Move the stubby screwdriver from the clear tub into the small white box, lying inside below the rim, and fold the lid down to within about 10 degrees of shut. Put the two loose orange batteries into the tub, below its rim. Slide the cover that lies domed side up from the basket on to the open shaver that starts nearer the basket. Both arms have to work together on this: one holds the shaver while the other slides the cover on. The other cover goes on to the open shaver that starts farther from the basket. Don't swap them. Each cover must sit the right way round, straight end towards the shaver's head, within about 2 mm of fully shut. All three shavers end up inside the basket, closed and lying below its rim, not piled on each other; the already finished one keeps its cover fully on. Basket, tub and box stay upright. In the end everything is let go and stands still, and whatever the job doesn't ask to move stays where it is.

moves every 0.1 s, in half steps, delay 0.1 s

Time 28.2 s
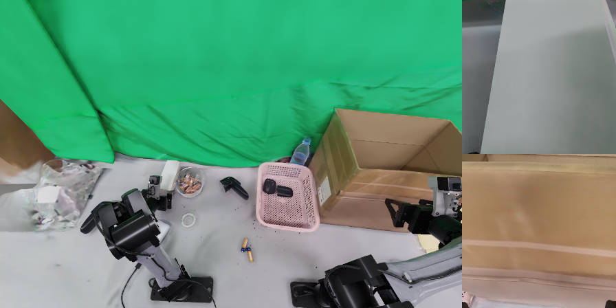C551 R623628315502554584600502497092 L430700361514550585599500483078

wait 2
L502500498500500500495
L500498500500500500495
L500498500500500500495
L500498500500500500495
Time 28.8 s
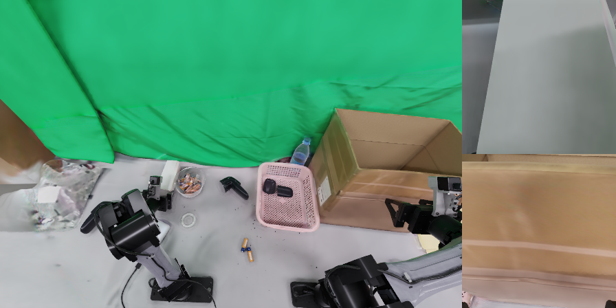C551 R623628315502554584600502497092 L430701360515551585599500483073

L500498500500500500495
hold
hold
hold
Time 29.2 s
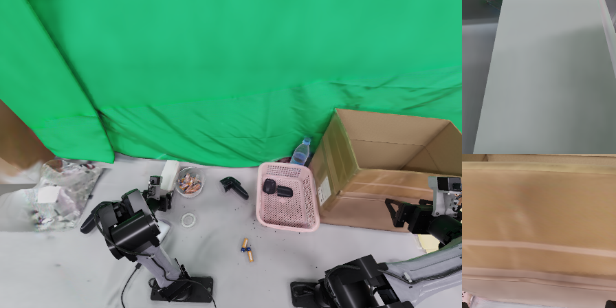C551 R623628315502554584600502497092 L430701360515551585599500483069

hold
L500498500500500500495
L500498500500500500495
L500498500500500500495
L500498500500500500495
hold
